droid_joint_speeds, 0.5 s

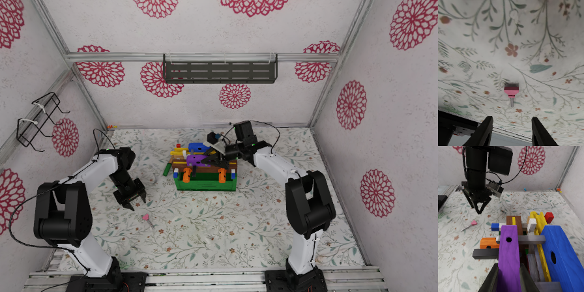R joints 22 108 82 -17 -58 -39, 378 2 215, 5 93 -36, 100 -4 3, 22. L joints -1 102 70 -72 10 -40, 260 267 79, -21 -16 -97, 63 -78 -1, 45. Camera -117 -51 881, 64 0 -77, -1 -100 -1

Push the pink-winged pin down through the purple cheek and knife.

[0.00, 0.00, 0.00, 0.00, 0.00, 0.00, 1.00, -0.03, 0.02, -0.07, 0.10, 0.00, -0.03, 0.50]
